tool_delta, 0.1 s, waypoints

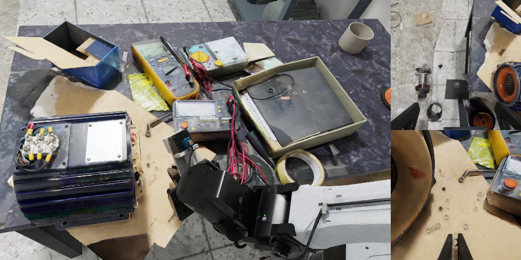R 24 508 212, -49 61 63, 80 3 59, 8. L -386 252 145, -12 89 45, 97 0 25, 95. Camera 555, 11 85 52, 99 -13 0

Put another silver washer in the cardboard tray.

R498502499500500500497 L500500500
